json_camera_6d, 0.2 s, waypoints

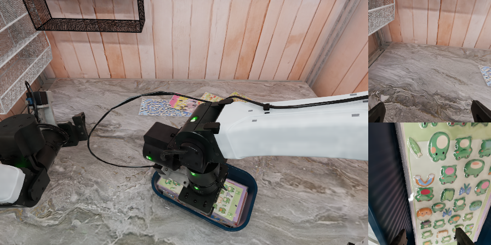R 49 168 486, 11 60 79, 45 -74 50, 51. L -323 -12 579, -12 -55 83, 99 -10 7, 91. Camera 534, 4 -71 -70
{"right": {"position": [0.049, 0.168, 0.486], "rotation": [-0.884, -0.304, 0.354, 0.453, -0.741, 0.495], "gripper": 0.051}, "left": {"position": [-0.323, -0.012, 0.579], "rotation": [-0.045, -0.828, -0.559, 0.992, -0.102, 0.073], "gripper": 0.091}}

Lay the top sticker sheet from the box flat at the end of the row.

{"right": {"position": [0.048, 0.181, 0.499], "rotation": [-0.893, -0.308, 0.328, 0.441, -0.745, 0.501], "gripper": 0.052}, "left": {"position": [-0.323, -0.013, 0.579], "rotation": [-0.045, -0.828, -0.559, 0.992, -0.102, 0.072], "gripper": 0.091}}
